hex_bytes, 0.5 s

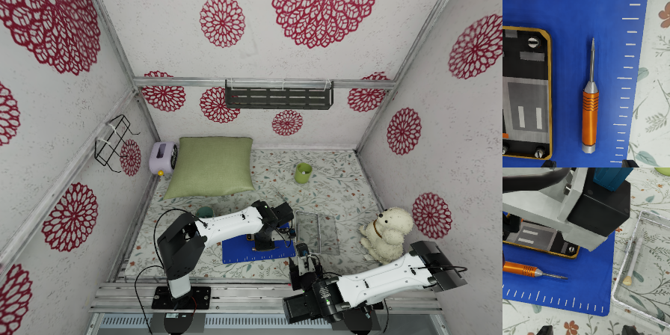R 167 738 230, -17 54 83, 96 -8 25, 42. L 59 787 304, 5 100 7, 10 6 -99, 42. Camera 868, 1 75 66, 100 -2 0

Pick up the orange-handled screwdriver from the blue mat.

8008008008008008008BE83380D9277B273F8068BF
